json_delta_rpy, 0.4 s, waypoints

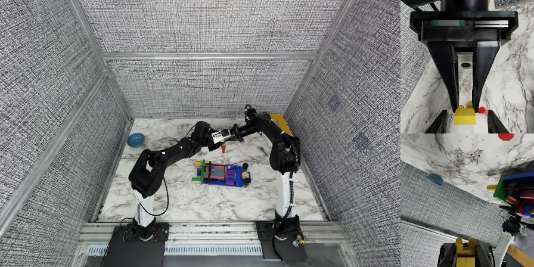R 435 -87 159, -9 87 -48, -88 -29 -38, 19. L 417 -63 175, 45 -76 -48, -88 -28 -38, 40. Camera -138 52 897, 64 0 -77, 0 -100 -1

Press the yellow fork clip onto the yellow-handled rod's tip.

{"right": {"grip": 0.16}, "left": {"position": {"x": 2.9, "y": 0.1, "z": 0.8}, "rotation": {"roll": 0.0, "pitch": -0.3, "yaw": 0.6}}}
